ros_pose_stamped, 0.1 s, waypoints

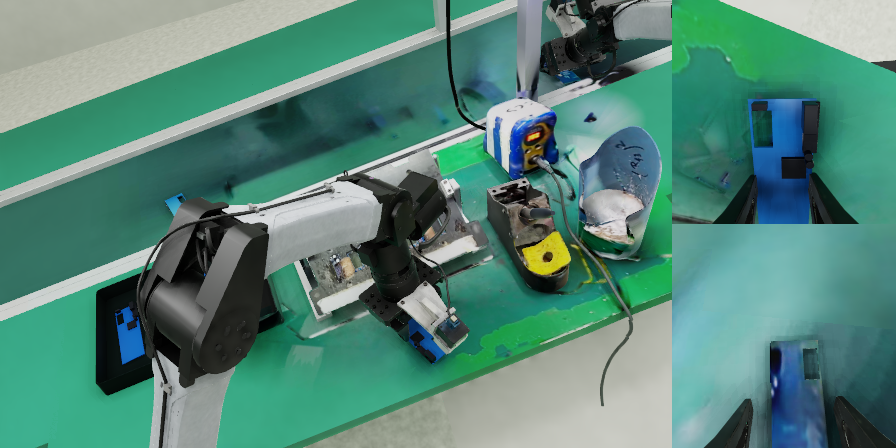R 678 -476 4, 71 5 -71, -2 -100 -9, 61. L 207 46 18, -11 -5 -99, -33 94 -1, 38. Camera -216 128 710, 70 -4 -72, -28 -93 -23
right_pose: {position: {x: 0.6779, y: -0.4760, z: 0.0036}, orientation: {x: -0.923, y: 0.028, z: -0.381, w: 0.037}}
right_gripper: {position: 0.0613}
left_pose: {position: {x: 0.2069, y: 0.0455, z: 0.0179}, orientation: {x: 0.169, y: -0.984, z: 0.013, w: 0.060}}
left_gripper: {position: 0.0379}

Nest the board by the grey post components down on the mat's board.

right_pose: {position: {x: 0.6742, y: -0.4780, z: -0.0013}, orientation: {x: -0.925, y: 0.030, z: -0.377, w: 0.037}}
right_gripper: {position: 0.0603}
left_pose: {position: {x: 0.2090, y: 0.0451, z: 0.0179}, orientation: {x: 0.171, y: -0.984, z: 0.013, w: 0.057}}
left_gripper: {position: 0.0270}
